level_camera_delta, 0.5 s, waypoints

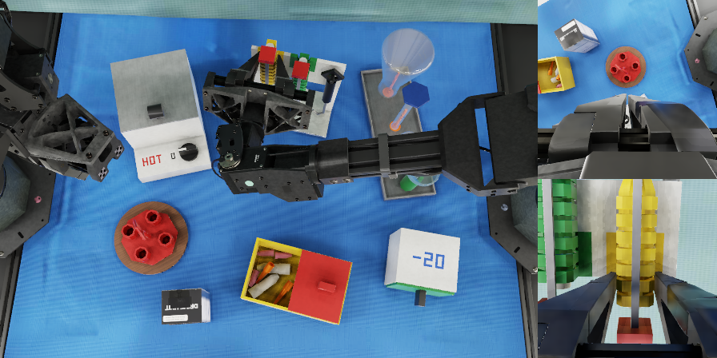R 4 643 361, 19 35 92, -98 1 20, 24. L -220 550 165, 3 97 -25, -91 13 39, 0. Camera 819, 1 96 27, 100 -1 0

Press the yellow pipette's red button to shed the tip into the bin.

R500507500500500500476 L500500500500500500500
